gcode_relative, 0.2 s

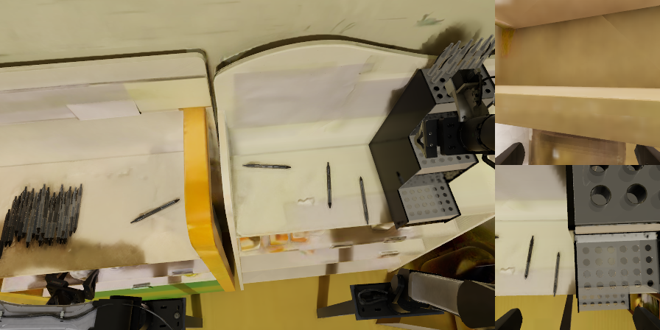R 275 -355 303, 47 -1 -88, 2 -100 1, 92. L 158 564 -199, 85 -25 -45, 28 96 -2, 92. Camera -37 50 876, 44 -2 -90, -7 -100 -1

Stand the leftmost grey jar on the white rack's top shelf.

T2 G91 G1 X2.7 Y-1.0 Z-0.4 A0.2 B0.0 C-0.8 S92.0
